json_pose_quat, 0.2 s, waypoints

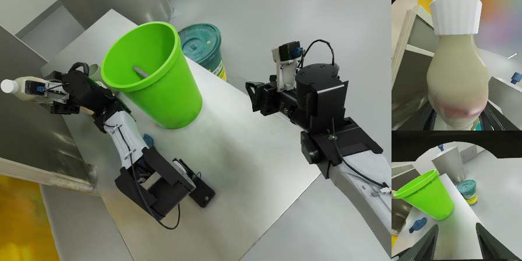R 320 214 282, 31 91 -26, 85 -39 -35, 69. L -63 644 417, -52 82 25, 81 38 44, 64. Camera 52 1 707, 14 53 -84, 65 -69 -32
{"right": {"position": [0.320, 0.214, 0.282], "rotation": [0.439, -0.719, -0.339, -0.419], "gripper": 0.069}, "left": {"position": [-0.063, 0.644, 0.417], "rotation": [0.586, -0.161, -0.590, -0.532], "gripper": 0.064}}

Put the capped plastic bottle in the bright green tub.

{"right": {"position": [0.320, 0.214, 0.283], "gripper": 0.070}, "left": {"position": [-0.009, 0.618, 0.484], "rotation": [0.494, -0.130, -0.569, -0.644], "gripper": 0.050}}
